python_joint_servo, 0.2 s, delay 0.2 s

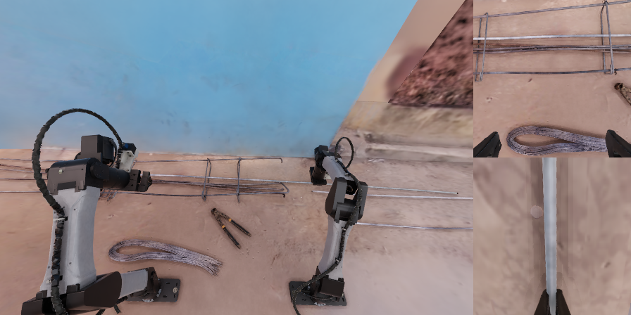R joints -10 137 115 -60 10 82, 480 -426 12, 10 -20 -98, -99 4 -11, 8. L joints 12 78 103 -86 5 12, 277 351 300, 48 1 -88, -2 -100 -2, 93. Camera -53 12 828, 65 -1 -76, 2 -100 2
right.servo_j([-0.177, 2.385, 2.000, -1.052, 0.176, 1.436])
right.gripper.move(0.008)
left.servo_j([0.204, 1.369, 1.798, -1.505, 0.088, 0.206])
left.gripper.move(0.093)

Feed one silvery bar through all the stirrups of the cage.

right.servo_j([0.032, 2.327, 1.968, -1.057, 0.107, 1.673])
right.gripper.move(0.000)
